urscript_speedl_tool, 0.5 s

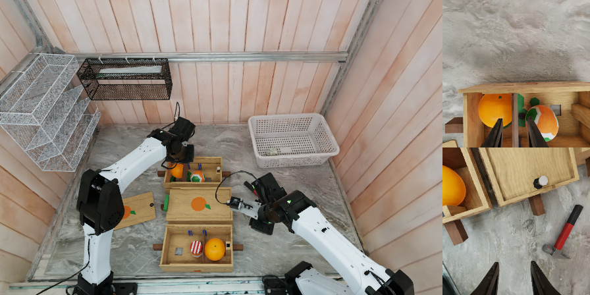R 112 751 313, -25 93 26, 31 -17 93, 35. L -148 756 569, 4 90 44, 100 -3 -4, 24. Camera 882, 0 77 63, 100 0 0

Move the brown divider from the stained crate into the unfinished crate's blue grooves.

speedl(in_tool([0.000, 0.000, 0.000, 0.00, 0.00, 0.00]), a=5) # right
rq_move(156) # right
speedl(in_tool([0.000, 0.000, 0.001, 0.00, 0.00, 0.00]), a=5) # left
rq_move(189) # left
